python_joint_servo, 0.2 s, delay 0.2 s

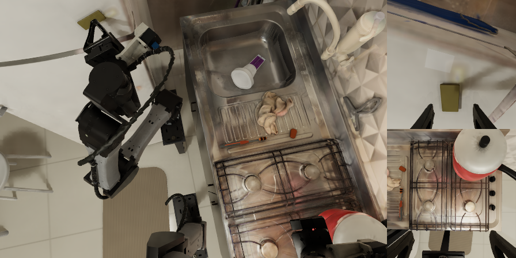R joints -13 78 98 -85 -7 -12, 275 -241 398, 45 2 -89, 2 -100 -1, 93. L joints 47 8 69 -60 -52 75, -94 294 497, -16 99 0, 26 5 -96, 49. Camera 39 -69 940, 5 23 -97, 98 -19 0
right.servo_j([-0.228, 1.359, 1.718, -1.480, -0.118, -0.215])
right.gripper.move(0.093)
left.servo_j([0.828, 0.148, 1.202, -1.046, -0.904, 1.313])
left.gripper.move(0.049)

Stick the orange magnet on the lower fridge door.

right.servo_j([-0.220, 1.364, 1.717, -1.475, -0.117, -0.218])
left.servo_j([0.840, 0.153, 1.201, -1.052, -0.880, 1.312])
